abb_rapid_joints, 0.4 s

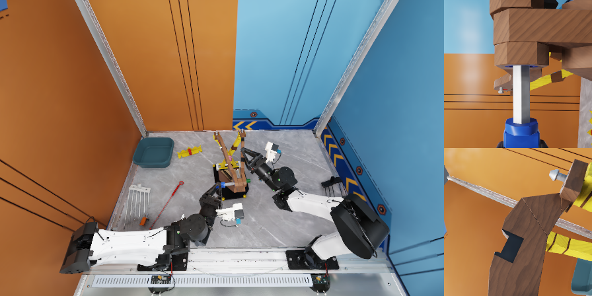R joints 36 84 36 66 -8 75, 339 -32 297, 69 67 28, 40 -3 -92, 29. L joints -80 52 27 27 -61 91, 190 71 278, 94 -33 2, 1 -1 -100, 22. Camera -129 51 876, 64 1 -76, 0 -100 -1
T_ROB_R: MoveAbsJ [35.5,84.3,36.0,65.9,-7.9,75.4], vmax, fine, tool0;
T_ROB_R: g_MoveTo 29.3;
T_ROB_L: MoveAbsJ [-80.5,51.7,27.1,27.2,-61.2,91.0], vmax, fine, tool0;
T_ROB_L: g_MoveTo 21.5;

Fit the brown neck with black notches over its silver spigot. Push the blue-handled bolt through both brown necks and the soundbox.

T_ROB_R: MoveAbsJ [35.5,84.3,36.0,65.8,-8.2,75.4], vmax, fine, tool0;
T_ROB_R: g_MoveTo 0.0;
T_ROB_L: MoveAbsJ [-80.9,55.6,28.4,30.4,-61.8,91.0], vmax, fine, tool0;
T_ROB_L: g_MoveTo 0.0;
